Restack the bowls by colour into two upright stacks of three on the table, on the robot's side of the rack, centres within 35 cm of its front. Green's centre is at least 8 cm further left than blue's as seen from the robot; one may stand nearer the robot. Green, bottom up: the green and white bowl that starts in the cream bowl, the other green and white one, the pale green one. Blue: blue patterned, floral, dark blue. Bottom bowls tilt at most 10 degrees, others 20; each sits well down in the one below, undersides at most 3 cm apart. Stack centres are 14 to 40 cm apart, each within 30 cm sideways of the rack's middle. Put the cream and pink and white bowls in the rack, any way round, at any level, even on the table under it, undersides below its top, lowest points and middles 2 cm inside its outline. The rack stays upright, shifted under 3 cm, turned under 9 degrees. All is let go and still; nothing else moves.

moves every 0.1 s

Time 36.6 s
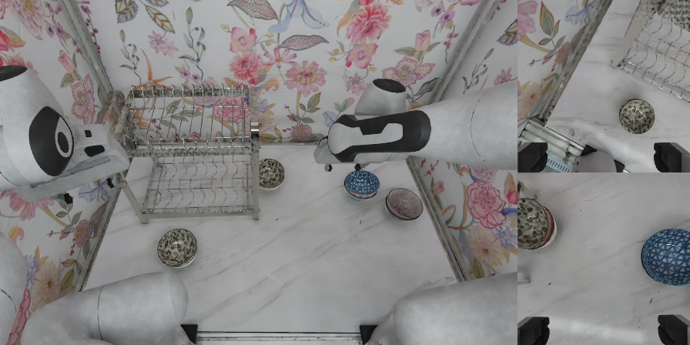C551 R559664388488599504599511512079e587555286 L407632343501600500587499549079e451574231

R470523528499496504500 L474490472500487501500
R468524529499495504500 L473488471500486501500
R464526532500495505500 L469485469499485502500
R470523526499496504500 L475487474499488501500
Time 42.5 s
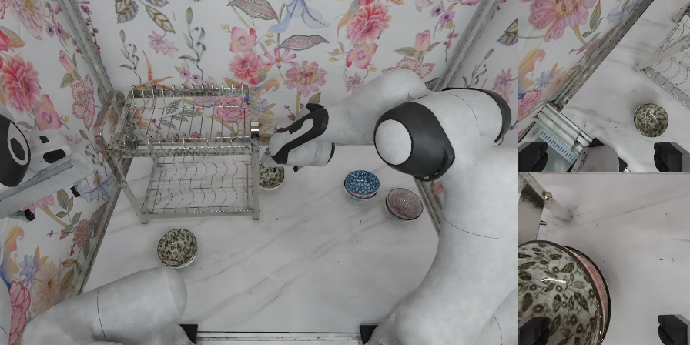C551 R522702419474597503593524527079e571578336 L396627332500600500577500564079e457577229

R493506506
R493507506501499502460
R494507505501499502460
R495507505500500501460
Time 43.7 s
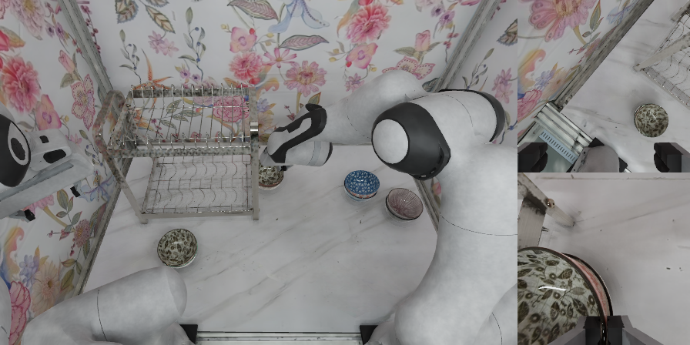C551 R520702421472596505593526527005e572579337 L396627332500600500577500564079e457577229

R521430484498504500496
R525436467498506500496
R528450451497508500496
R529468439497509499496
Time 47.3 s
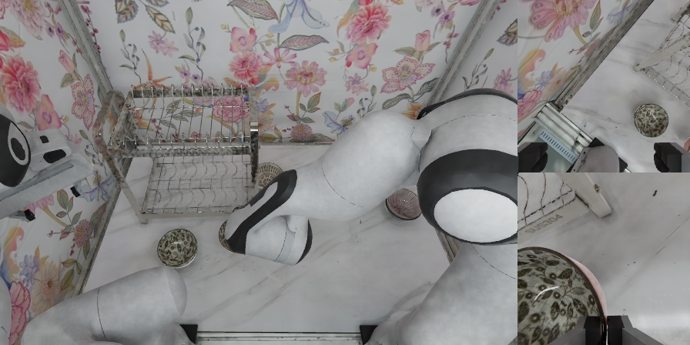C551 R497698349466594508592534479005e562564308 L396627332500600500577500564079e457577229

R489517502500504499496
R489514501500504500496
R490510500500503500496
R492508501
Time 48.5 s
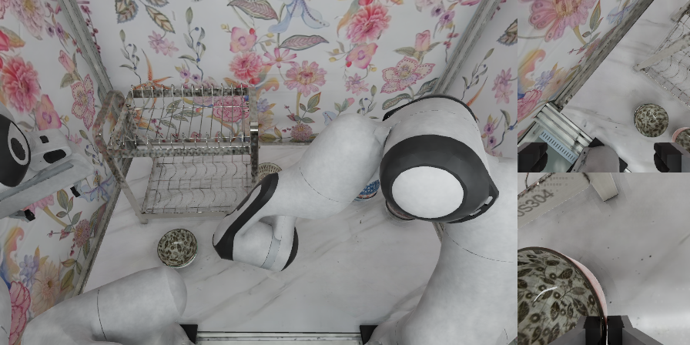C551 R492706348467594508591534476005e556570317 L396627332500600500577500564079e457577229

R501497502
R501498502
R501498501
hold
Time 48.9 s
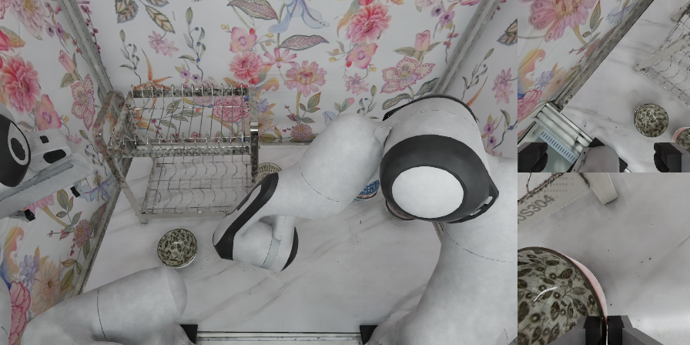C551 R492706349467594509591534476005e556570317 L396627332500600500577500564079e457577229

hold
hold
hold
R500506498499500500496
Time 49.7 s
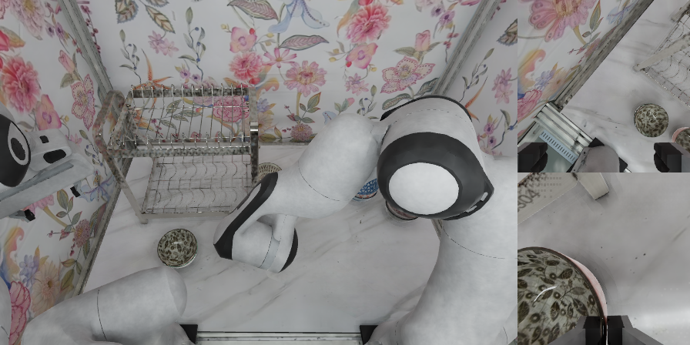C551 R492708348468594508590533472005e556571318 L396627332500600500577500564079e457577229

R497506501
R497505501501497499496
R498504501501497499496
R499504500501497499527
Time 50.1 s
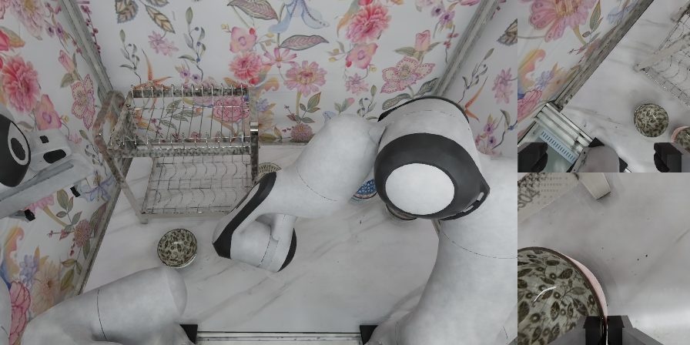C551 R492708348468594508591533473007e555572318 L396627332500600500577500564079e457577229

R499503499500498499527
R499502500500499500522
R500502499e501501503
R501502499
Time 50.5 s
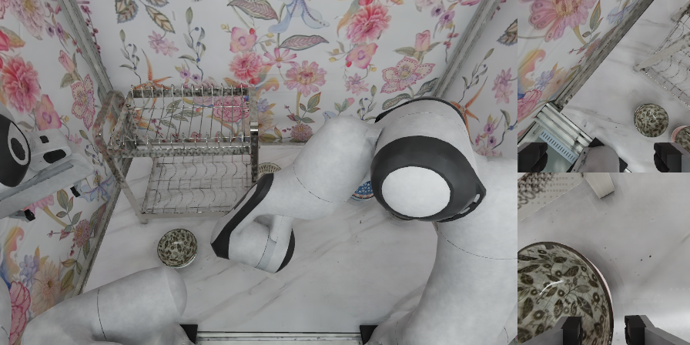C551 R491709348468595508591533475030e554572318 L396627332500600500577500564079e457577229

R501502499
hold
hold
R506482501
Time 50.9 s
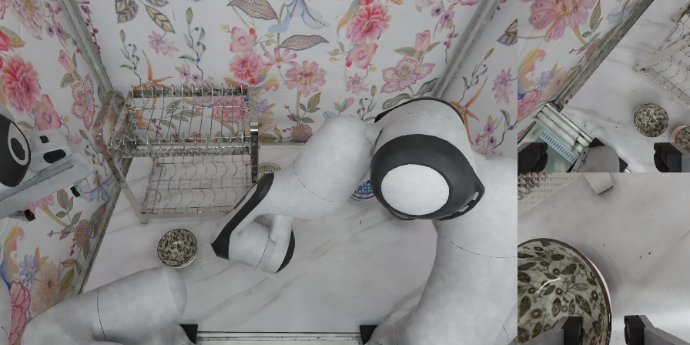C551 R492709348468595507591532474029e554572318 L396627332500600500577500564079e457577229

R511465500500499499500
R525452502501496495540
R539439500501495492540
R552446494501495491534
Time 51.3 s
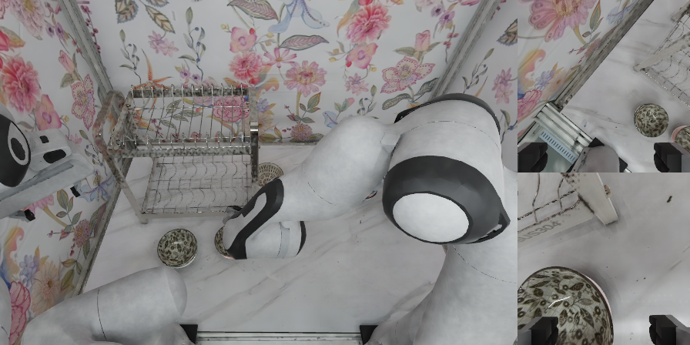C551 R496701354473596508594528481070e557566308 L396627332500600500577500564079e457577229

R560459491499496491512
R563474492499496492500
R549485492498498493500
R546490494498498493500
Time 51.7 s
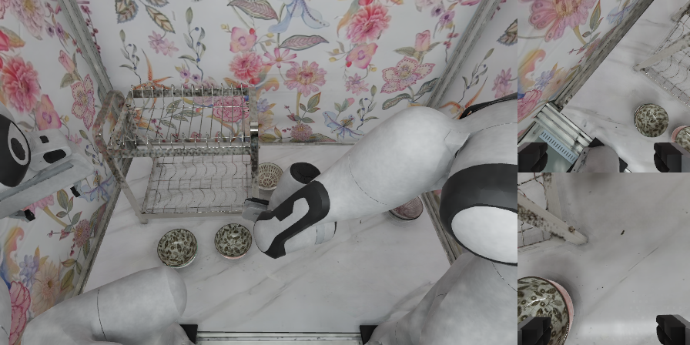C551 R511694356480598508597521487076e568559299 L396627332500600500577500564079e457577229

R545492496498498493500
R550491499499498493500
R542491498499499494500
R544489497499499494500
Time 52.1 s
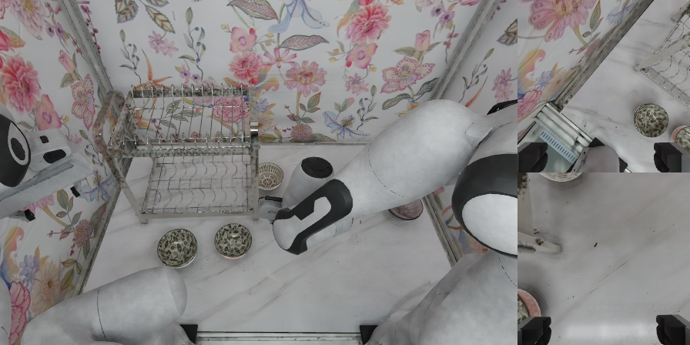C551 R522694360487599507599514492076e573558299 L396627332500600500577500564079e457577229

R545489497499498494500
R550489498499498493500
R542489496499499495500
R543489496499499494500
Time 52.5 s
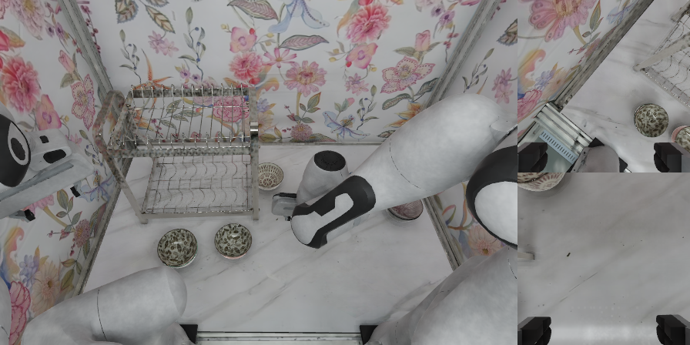C551 R534693363492599507600508496076e578557298 L396627332500600500577500564079e457577229

R544489496499498494500
R549490498499497493500
R541490496500498494500
R543490496500497494500
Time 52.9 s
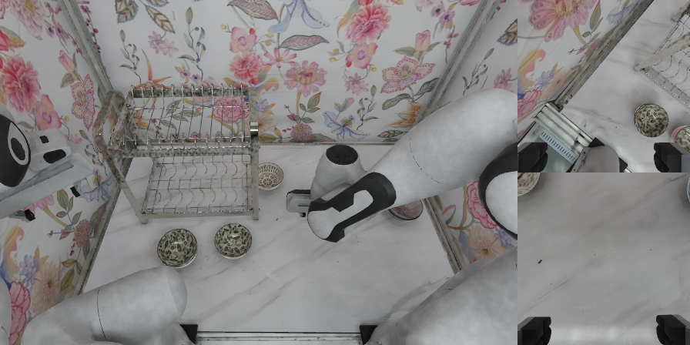C551 R545692367499600507600502499076e582556297 L396627332500600500577500564079e457577229

R544490496500496493500
R549491498500495493500
R541491496500496494500
R542491497500496494500
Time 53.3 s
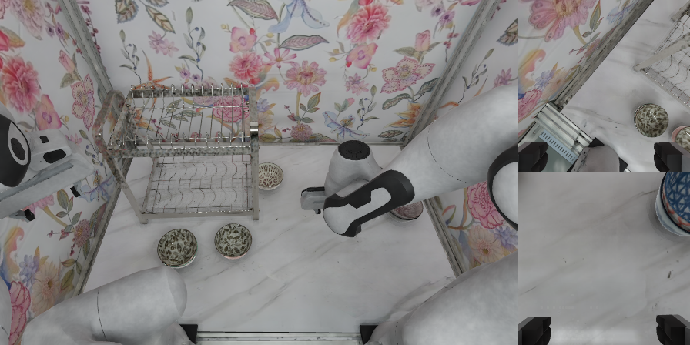C551 R557692370505600508600495504076e585556296 L396627332500600500577500564079e457577229

R543491497500496493500
R547491498500495492500
R539491496500496494500
R540490498500496494500
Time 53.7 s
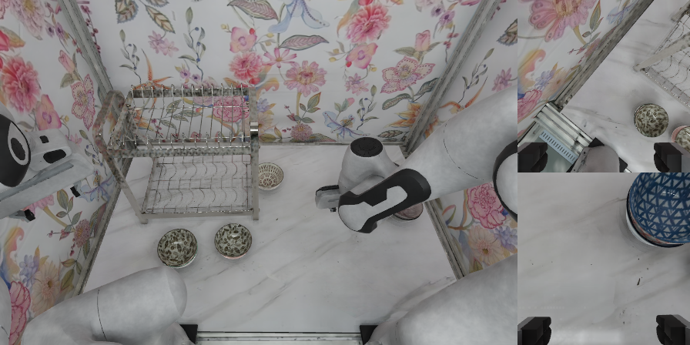C551 R569691373511599508599489509076e588556296 L396627332500600500577500564079e457577229

R541490500501496493500
R546490502501495492500
R538490501501496494500
R539490502501496493500
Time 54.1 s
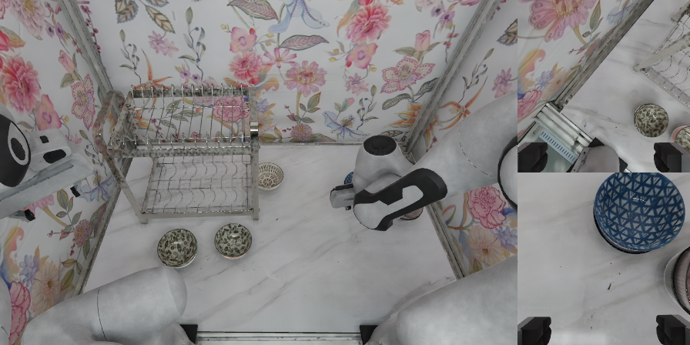C551 R581691375516598509598483513076e590556296 L396627332500600500577500564079e457577229

R541490504501496492500
R543490505501496492500
R537491503500497493500
R533492503500497494500
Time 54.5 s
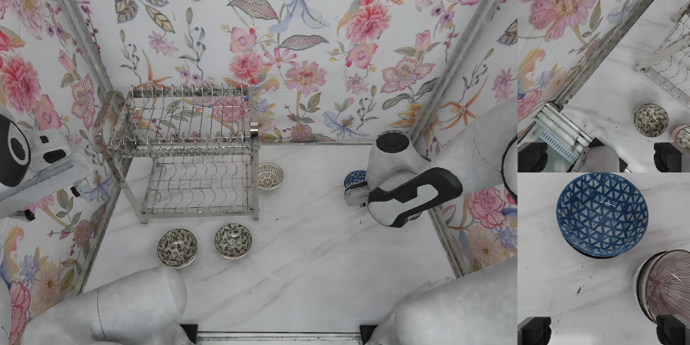C551 R592689378521597511596477517076e592556296 L396627332500600500577500564079e457577229

R528494502500497494500
R525495502500497494500
R523496501500498494500
R520497500500498495500
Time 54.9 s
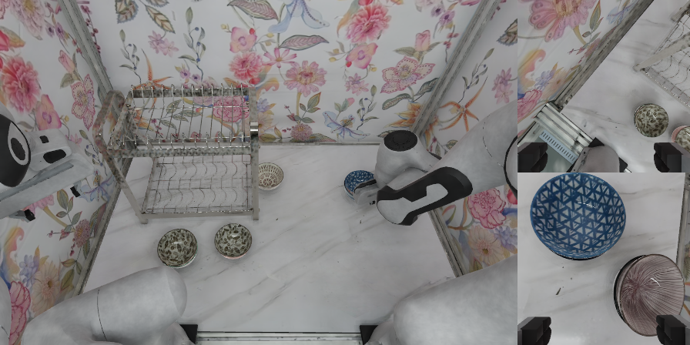C551 R599688380525596513594473520076e593556296 L396627332500600500577500564079e457577229

R517498499500499496500
R515499499500499496500
R513500499500499496500
R513500499499499496500
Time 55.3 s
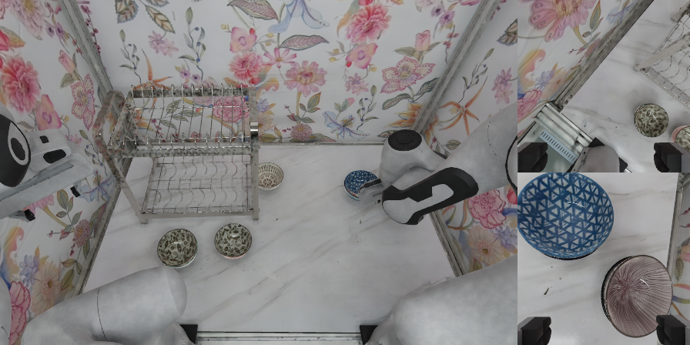C551 R602687380527595513593471522076e594556296 L396627332500600500577500564079e457577229

R513501500499499497500
R511501499499499497500
R508501498
R506501497
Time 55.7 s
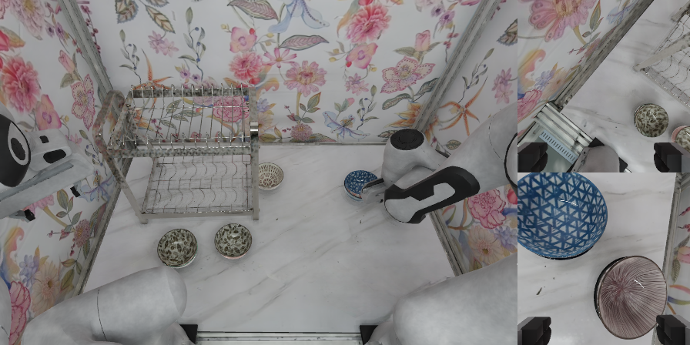C551 R604687381527595513593470523076e594556296 L396627332500600500577500564079e457577229

R504501497
R504501497
R503501497
R501500498
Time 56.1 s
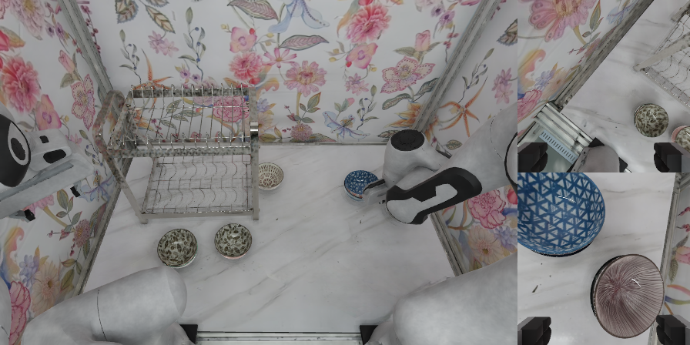C551 R605687381529595513592469524076e594556296 L396627332500600500577500564079e457577229

R499500498
R498500499
R497500499
R497500499
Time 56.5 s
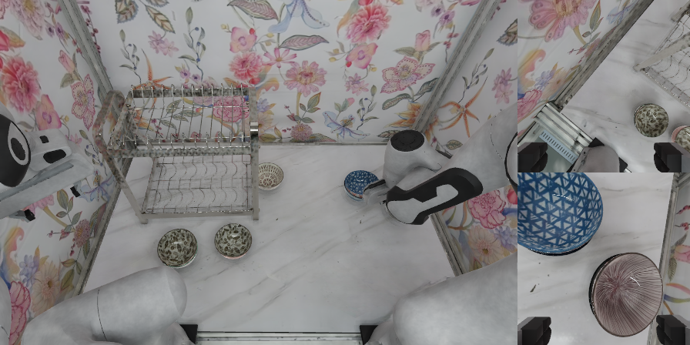C551 R606687380529595513592469523076e594556296 L396627332500600500577500564079e457577229

R497500499
R498500499
hold
hold
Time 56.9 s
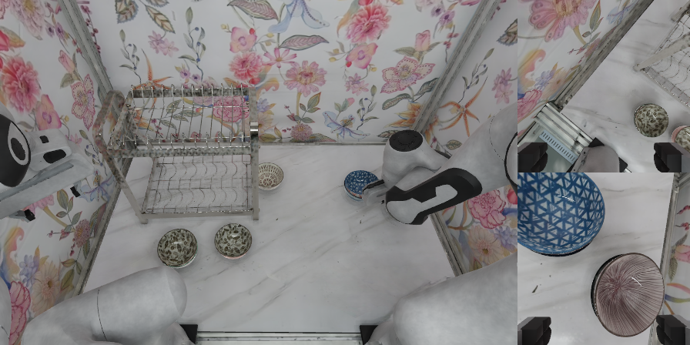C551 R605687380529595513592469523076e594556297 L396627332500600500577500564079e457577229

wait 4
R502511500
R504522501500500501500
R503522502
R504527504500500503500
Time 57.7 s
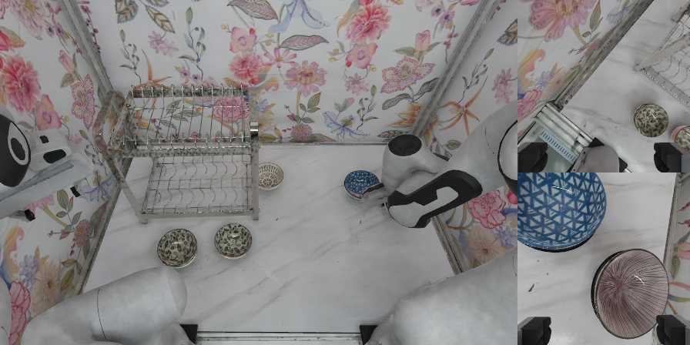C551 R606691379529595512592468523076e594557300 L396627332500600500577500564079e457577229

R505527506500500503500
R506526508
R506520509
R506518509
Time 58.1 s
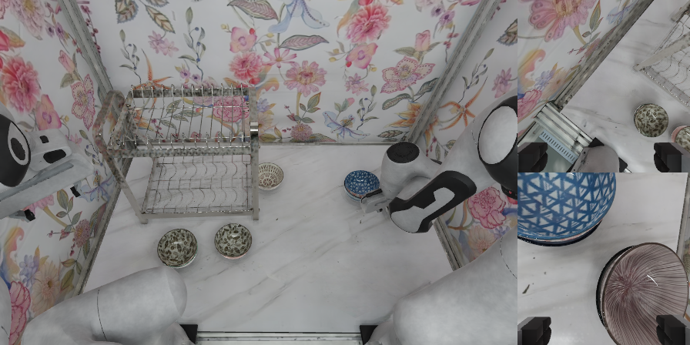C551 R606697379528595512592470523076e593559307 L396627332500600500577500564079e457577229

R505515509
R505514509
R505513508
R504512508
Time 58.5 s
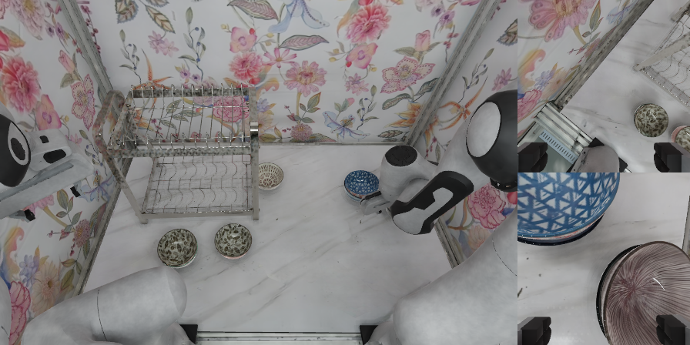C551 R607701380529595512592469523076e592560312 L396627332500600500577500564079e457577229

R504512508
R504513508
R503510507
R503508507
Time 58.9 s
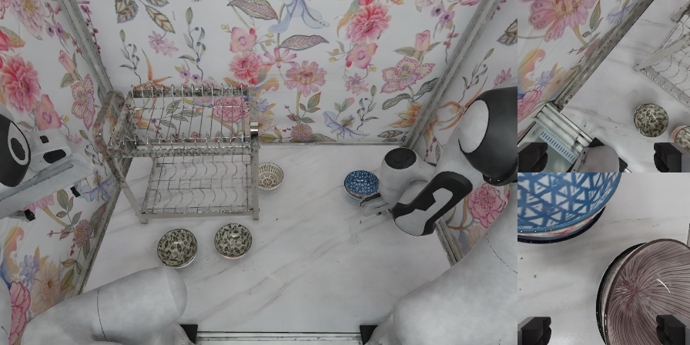C551 R608703380529595511592469523076e592561315 L396627332500600500577500564079e457577229

R502505507
R501503507
R501502507
R501502506501500502460
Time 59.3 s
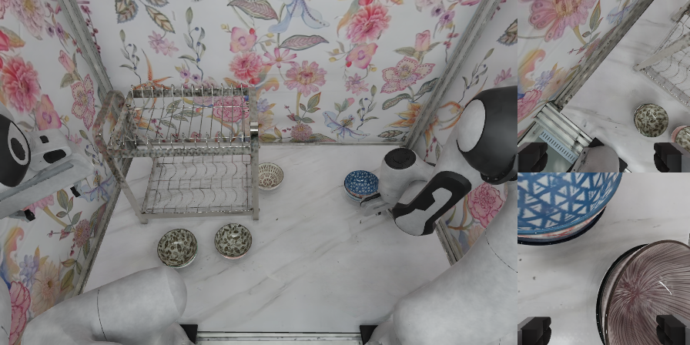C551 R608704381528595512592470523069e592562316 L396627332500600500577500564079e457577229

R502503505501500502460
R502503503500500502460
R501502502500500501461
R500501501500500501482
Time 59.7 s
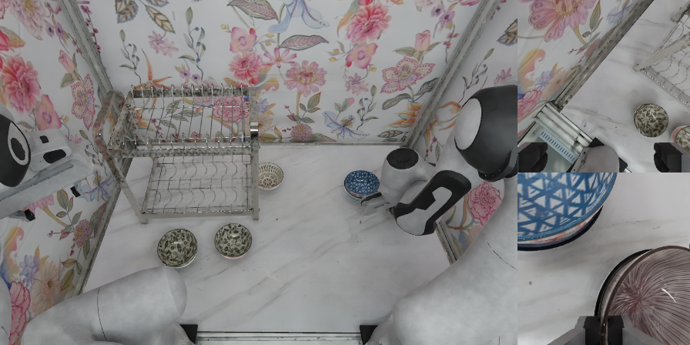C551 R608705381527596512593471522005e592563317 L396627332500600500577500564079e457577229

R499499500500500500495
R499498500500500500495
R499498500500500500495
R499498500
R499498500
R499498500
R499498500
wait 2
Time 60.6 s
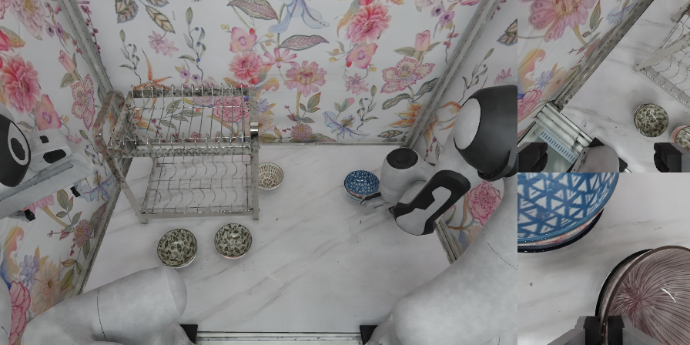C551 R608705382527596513593471522005e592563317 L396627332500600500577500564079e457577229

hold
hold
hold
hold
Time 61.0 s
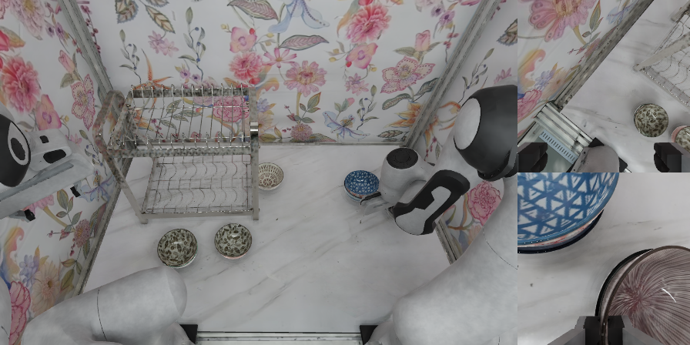C551 R608705382527596513593471522005e592563317 L396627332500600500577500564079e457577229

hold
hold
hold
hold
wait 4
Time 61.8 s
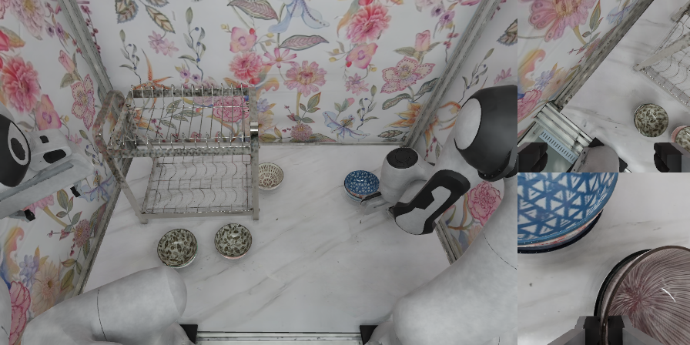C551 R608704382527596512593471522005e592563317 L396627332500600500577500564079e457577229

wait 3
R499501498
R499501498
hold
hold
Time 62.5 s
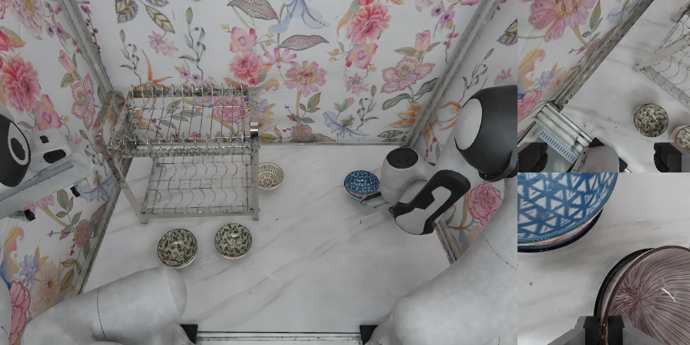C551 R608704382527596512593471522005e592562316 L396627332500600500577500564079e457577229

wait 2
R500485499
R500470499
R497448499500495500495
R494431499501491500495
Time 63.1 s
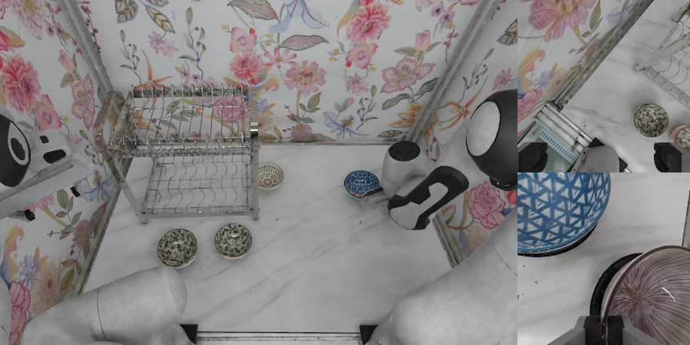C551 R608697383527596511593471525005e593560309 L396627332500600500577500564079e457577229

R482423499502487500495
R472423499502484499495
R459429500502482499495
R451436502502481499495
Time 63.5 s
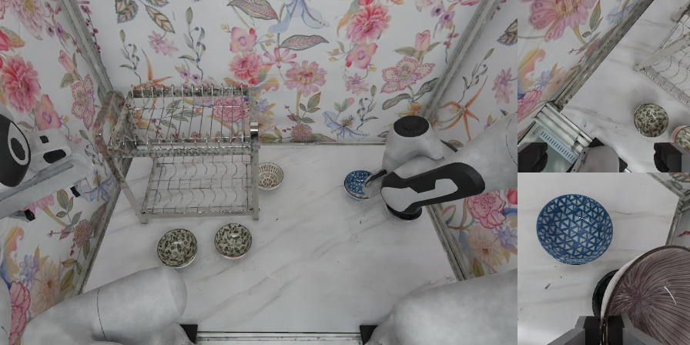C551 R600675383525595517587470539005e595555285 L396627332500600500577500564079e457577229

R446441504501481500495
R446444507501481500495
R447445509501481499495
R448443514501481499495
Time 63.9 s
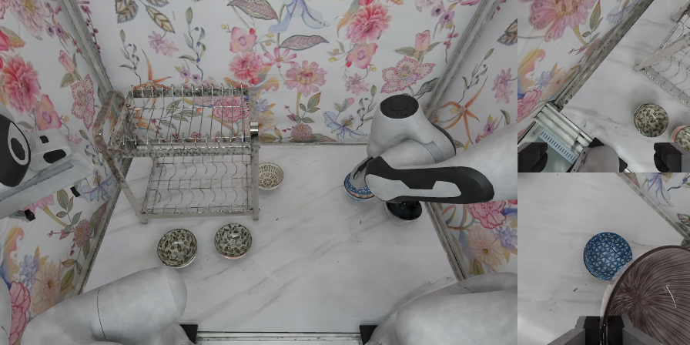C551 R583659383521595522577470556005e597555271 L396627332500600500577500564079e457577229

R447441516501481498495
R447440518501482498495
R446440518501482498495
R445441518501482499495
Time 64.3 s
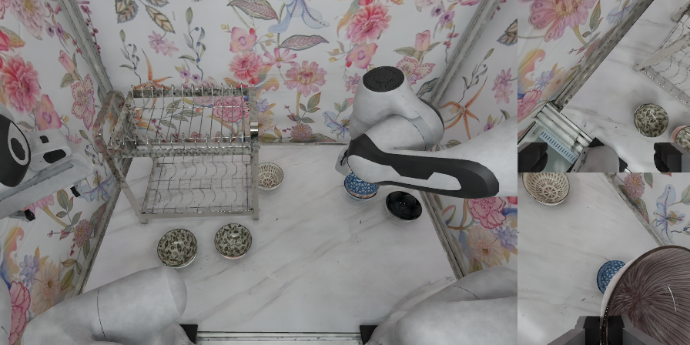C551 R567642385518595526564469570005e599556267 L396627332500600500577500564079e457577229

R444442519501481499495
R444443519501481499495
R442445520501482498495
R439447522501482498495
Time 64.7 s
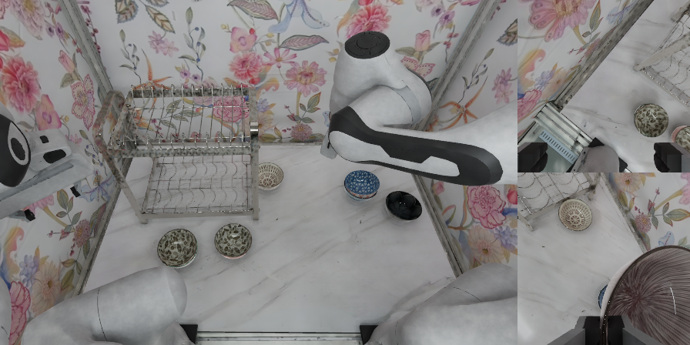C551 R550626387512594530548467581005e600556267 L396627332500600500577500564079e457577229

R436451524500482498495
R432455528500482498495
R429460531499482498495
R427463533499482498495
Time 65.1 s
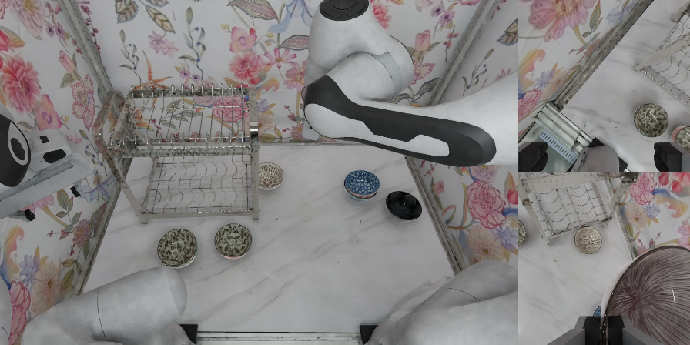C551 R533611388506594534531466589005e597555272 L396627332500600500577500564079e457577229

R425464534499482498495
R425464534499482497495
R431469532500484498495
R437474530500487498495
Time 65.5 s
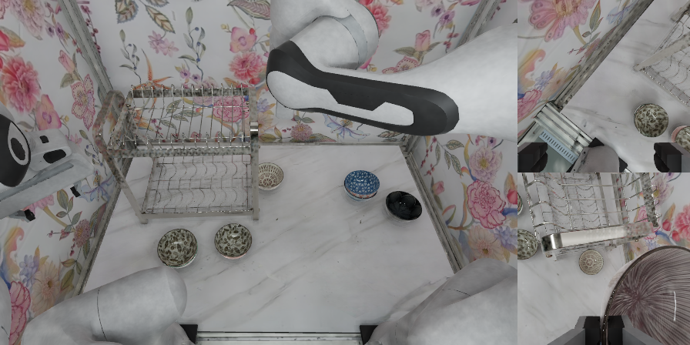C551 R514600392501594534513466593005e589554281 L396627332500600500577500564079e457577229

R442478528500488498495
R456486525499492499495
R455490524499492499495
R452493523499491499495
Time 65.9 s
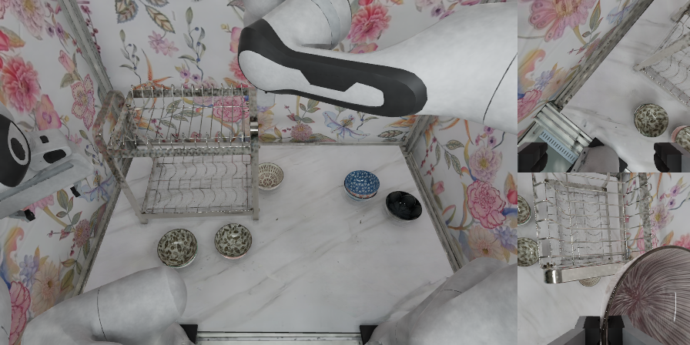C551 R502595395499594534502466594005e583555288 L396627332500600500577500564079e457577229

R446494522500490499495
R454497521500493499495
R454506519500492500495
R453514519500491500495
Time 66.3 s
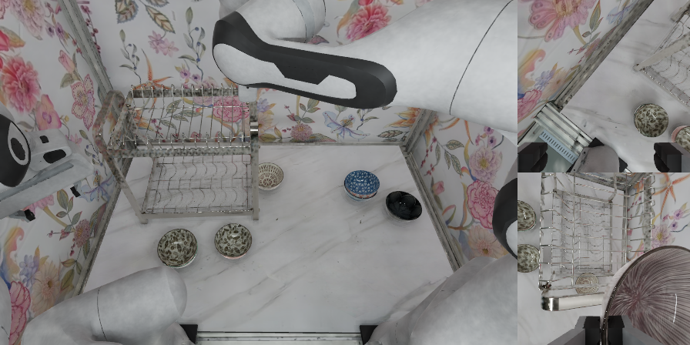C551 R491594395496594534492466594005e578556293 L396627332500600500577500564079e457577229

R449520518500490500495
R457517518501492500495
R462525518501492501495
R467533518501492501495
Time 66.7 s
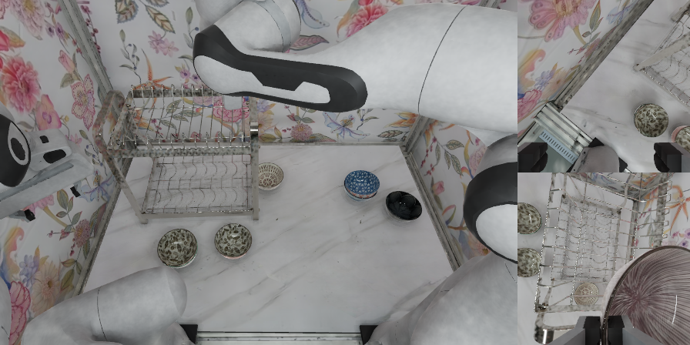C551 R481599395495594533483467593005e573558298 L396627332500600500577500564079e457577229

R470539518501491501495
R475535516501493501495
R481535514501496501495
R486532513501498502495
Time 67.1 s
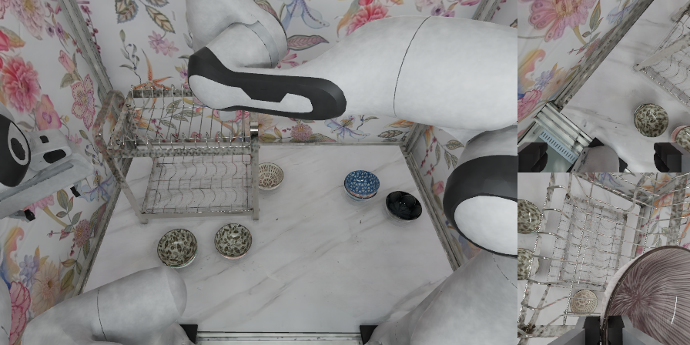C551 R476608397493595532476468592005e570559301 L396627332500600500577500564079e457577229

R489529512
R491527511
R492524511
R492521512
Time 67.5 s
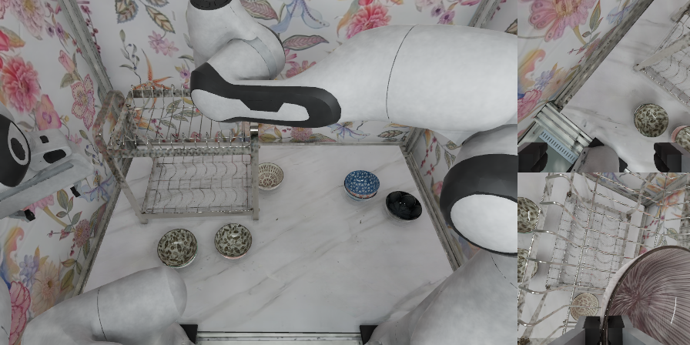C551 R475614396492595531475468591005e569559301 L396627332500600500577500564079e457577229

R492519512
R492518513
R492518513502501502495
R492518513502501502495
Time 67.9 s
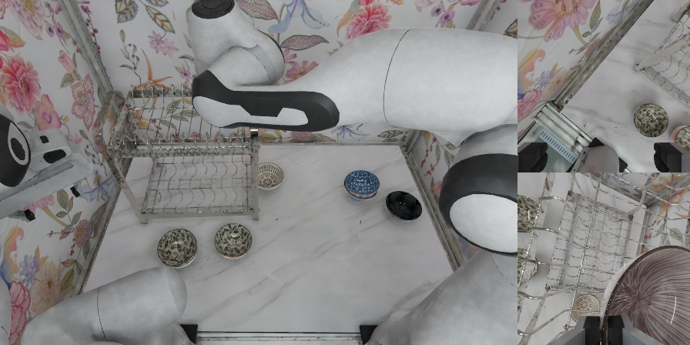C551 R475617396492595531474468591005e569559301 L396627332500600500577500564079e457577229

R493515514502501502495
R493513514502502501495
R493510514502502501495
R493509514503502502495
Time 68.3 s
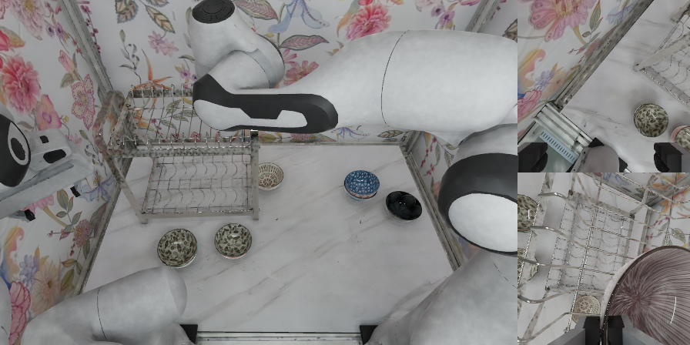C551 R475619396492595531474468591005e569560302 L396627332500600500577500564079e457577229

R493508514503502502495
R493508514503502502495
R495508513
R497506511
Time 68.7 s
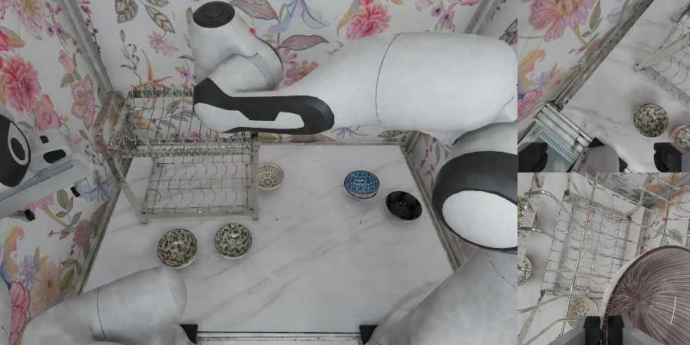C551 R474621398491594532475466591005e568560303 L396627332500600500577500564079e457577229

R498502507
R499498504
R499495502
R499495501
